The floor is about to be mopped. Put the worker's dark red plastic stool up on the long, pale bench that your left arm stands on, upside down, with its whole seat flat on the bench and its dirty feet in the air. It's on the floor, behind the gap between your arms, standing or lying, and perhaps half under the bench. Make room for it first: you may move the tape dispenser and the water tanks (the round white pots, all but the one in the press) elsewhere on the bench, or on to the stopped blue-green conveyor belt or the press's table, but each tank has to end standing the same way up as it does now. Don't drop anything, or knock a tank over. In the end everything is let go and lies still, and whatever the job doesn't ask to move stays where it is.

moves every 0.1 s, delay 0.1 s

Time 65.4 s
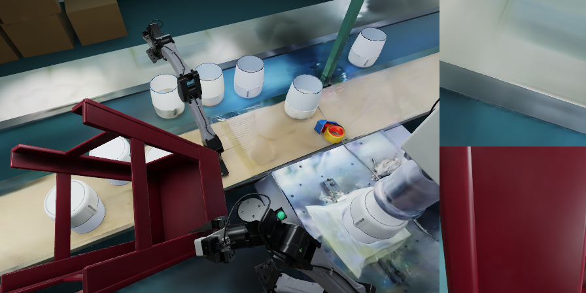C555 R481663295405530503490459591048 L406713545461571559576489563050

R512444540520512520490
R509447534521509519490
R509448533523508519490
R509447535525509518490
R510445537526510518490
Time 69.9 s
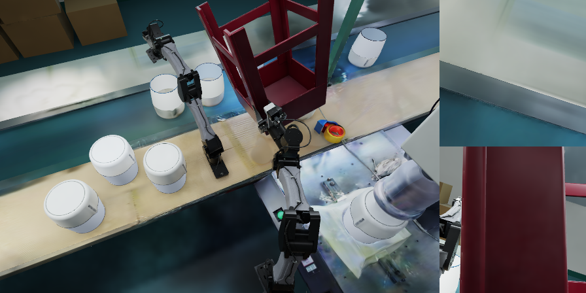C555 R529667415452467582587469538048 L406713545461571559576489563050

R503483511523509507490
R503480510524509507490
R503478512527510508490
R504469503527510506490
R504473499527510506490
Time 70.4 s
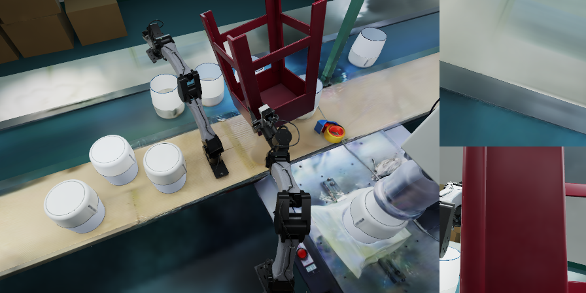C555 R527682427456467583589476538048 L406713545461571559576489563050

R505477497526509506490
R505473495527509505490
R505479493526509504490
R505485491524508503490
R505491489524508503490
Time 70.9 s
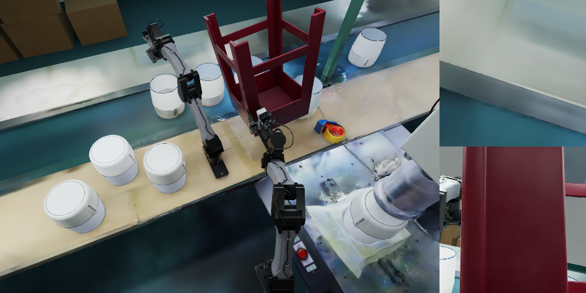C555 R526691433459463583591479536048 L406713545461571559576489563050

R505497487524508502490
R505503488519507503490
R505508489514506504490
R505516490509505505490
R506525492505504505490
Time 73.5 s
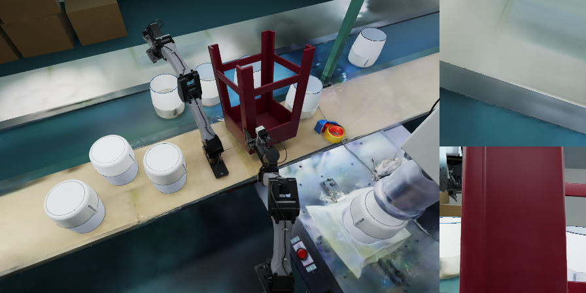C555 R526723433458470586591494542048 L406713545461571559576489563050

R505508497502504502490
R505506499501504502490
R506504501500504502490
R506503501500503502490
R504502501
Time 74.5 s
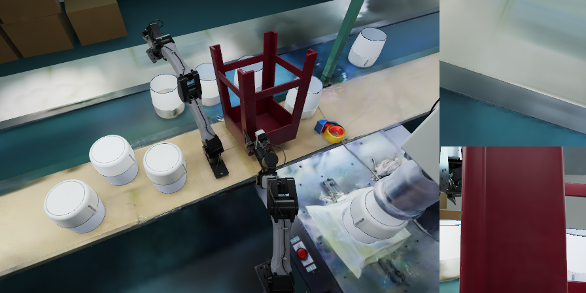C555 R526724432460467586591495540048 L406713545461571559576489563050

R503503502
R505511496497502499507
R507520490494502498500
R509531483491502497500
R511536481488502497500
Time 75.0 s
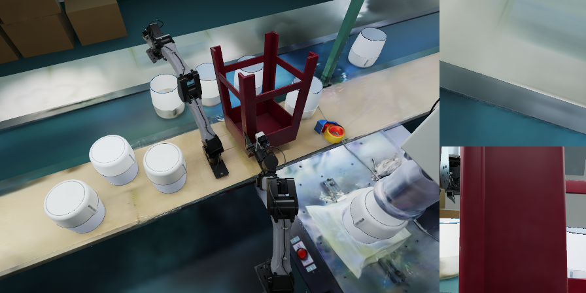C555 R527728429462467586592494538048 L406713545461571559576489563050

R509528487489501497500
R508526489488500497500
R508521490488500497500
R508521488488499498500
R507515491490499498500
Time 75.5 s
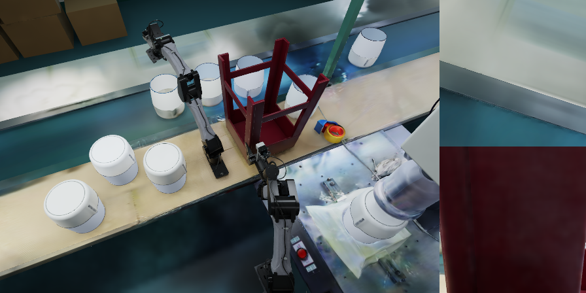C555 R530738423463475590593493536048 L406713545461571559576489563050

R506513492490499499500
R505517492489498499500
R505520491489498499500
R505522492488498499500
R504524492488498499500
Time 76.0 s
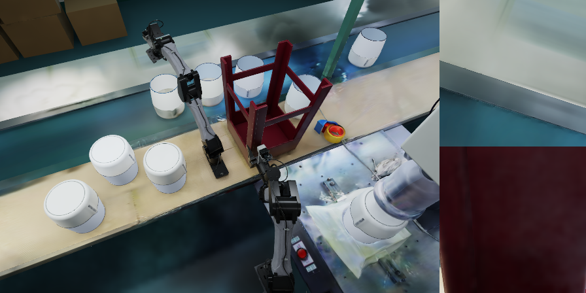C555 R531738421464476590593493535048 L406713545461571559576489563050

R504526492487498499500
R503529492487498498500
R503530492486498498500
R502530493486498498500
R502530495486497498500
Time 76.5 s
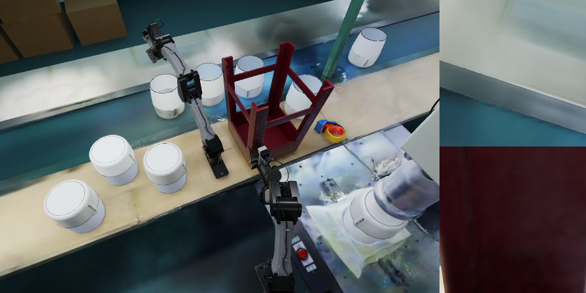C555 R532738419465476590594492534048 L406713545461571559576489563050

R501530496486497499500
R501530496486497499500
R501530496486497499500
R501530496486497499500
R500530498487497499500
R499530499487497499500
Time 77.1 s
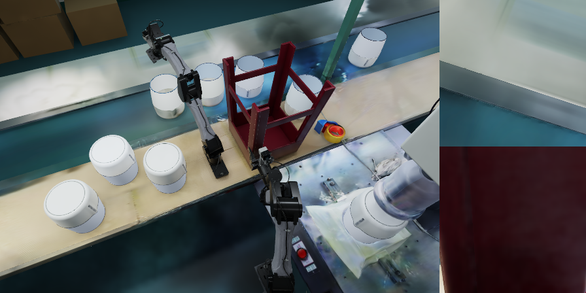C555 R533738418465476591594492534048 L406713545461571559576489563050

R499530499487497499500
R499529499487497499500
R498529500487497499500
R498529501487497499500
R497529502487497499500
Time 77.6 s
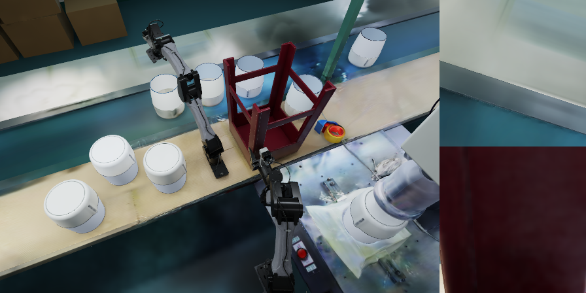C555 R533738417465476591594492534048 L406713545461571559576489563050

R497529502487497499500
R496529502487497499500
R496529502487498499500
R496529502487498499540
R496529503487498499540
R494525504487497501528
R489518504490495502506
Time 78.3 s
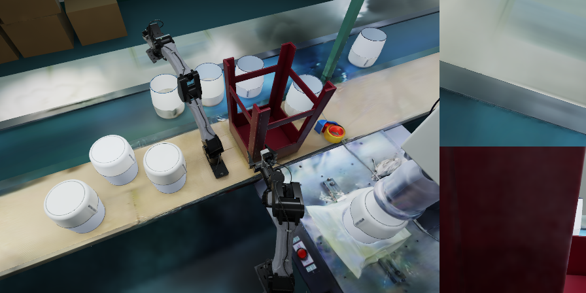C555 R536742417466480592594490532088 L406713545461571559576489563050

R489514504491496503500
R491509503494496503500
R493504502496497502500
R493503502497497502500
R493503502497497502500
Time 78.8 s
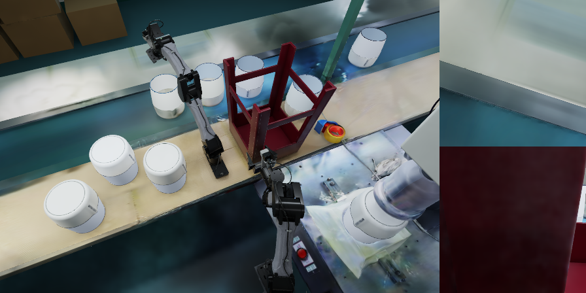C555 R536745417466485593594492533092 L406713545461571559576489563050

R494503502497498502500
R499499491494498501500
R505494479491499500500
R510490467488499499500
R516483463490500498500
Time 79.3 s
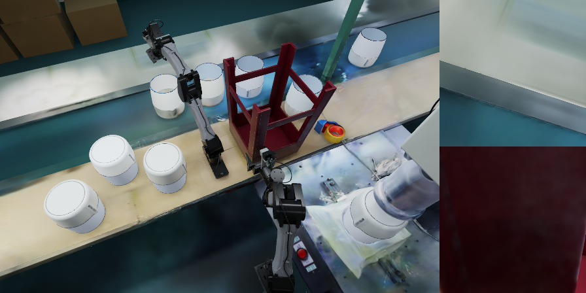C555 R534744413462494592593498538092 L406713545461571559576489563050

R520479467494501497500
R522484472495503497500
R519493476495503497500
R515497479495502496500
R514498483497502496500
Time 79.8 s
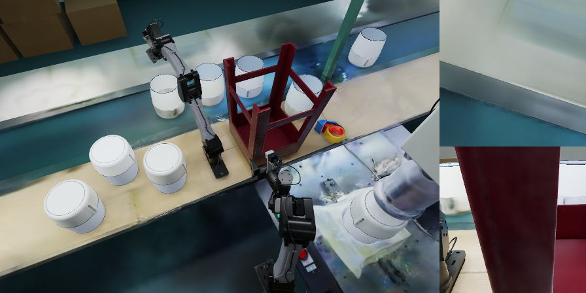C555 R537737403462503592592502538092 L406713545461571559576489563050

R514496485499502495500
R513496487500502495500
R512496488500502495500
R512495489501502495500
R513495489502502495500
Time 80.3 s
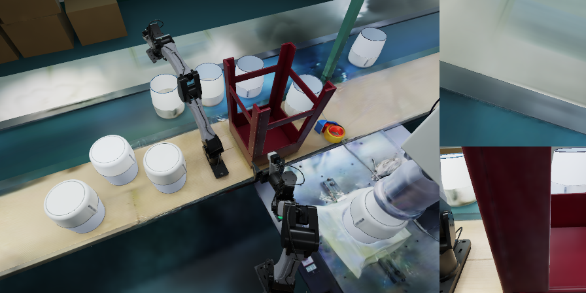C555 R539736399461509592592505539092 L406713545461571559576489563050

R512495490502502496500
R511496492503503496500
R509497494504503496500
R509497495504503495500
R509497496505503495500
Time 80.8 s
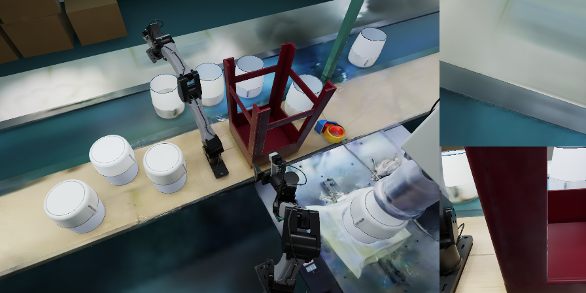C555 R540736397461512591592506539092 L406713545461571559576489563050

R509495497505503495500
R509494497506503496500
R509493498506502496500
R507491500506502497500
R505490501505501498500
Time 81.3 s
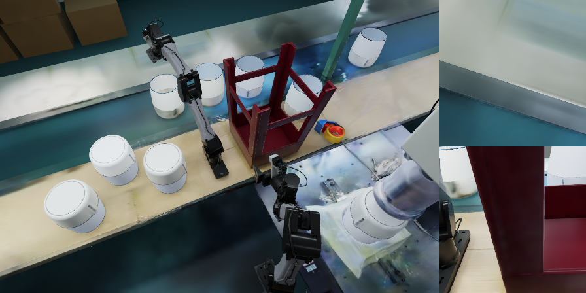C555 R542736396462512592593503538092 L406713545461571559576489563050

R501492501504501499500
R501496501
hold
hold
R500503500
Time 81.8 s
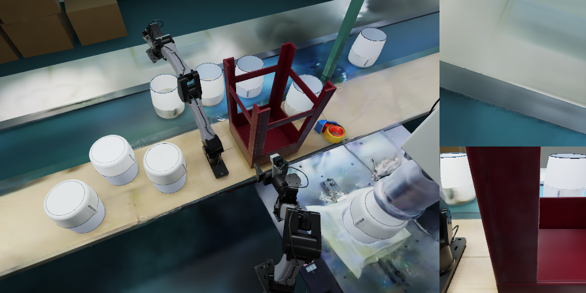C555 R542734396463508592593500538092 L406713545461571559576489563050

R500503500
R500503500
R500503500
R500502500
R500502500
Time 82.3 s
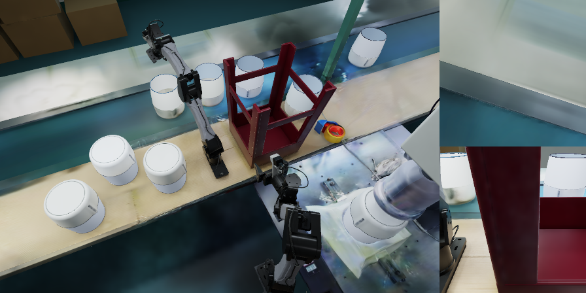C555 R542734396463508592593500538092 L406713545461571559576489563050

R500502500
R500502500
R500502500
R500502500
R500502500
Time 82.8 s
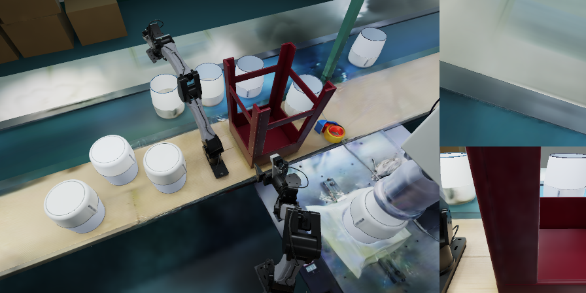C555 R542734396463508592593500537092 L406713545461571559576489563050

R500502500
R500502500
R500502500
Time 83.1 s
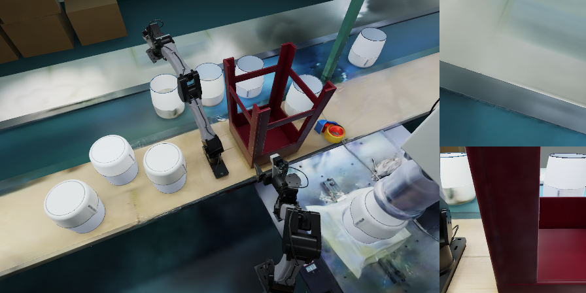C555 R542734396463508592593500537092 L406713545461571559576489563050

R500502500
R500502500
done
